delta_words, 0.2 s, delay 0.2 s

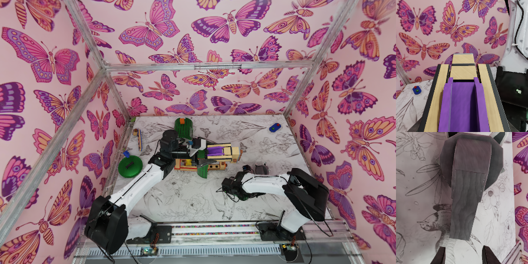R 306 826 304, 67 63 40, 70 -71 -5, 35. L 57 579 351, 100 5 -1, -2 22 -98, 66. Camera 888, -1 78 62, 100 1 0

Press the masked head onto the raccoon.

R right 4 up 6 away 6 tipaway 3 ccw 1 tipright 1 open 1 L right 0 close 41
